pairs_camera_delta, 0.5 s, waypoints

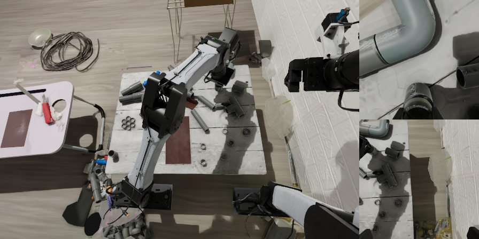R 310 -94 436, 11 -6 99, 99 1 -11, 95. L 166 -160 759, 27 18 95, 81 48 -32, 28. Camera 700, -11 -40 -91

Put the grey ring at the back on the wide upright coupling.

L: position x=-2 y=+4 z=+1 rotation rx=-0.4 ry=-0.2 rz=+0.2 grip=-3
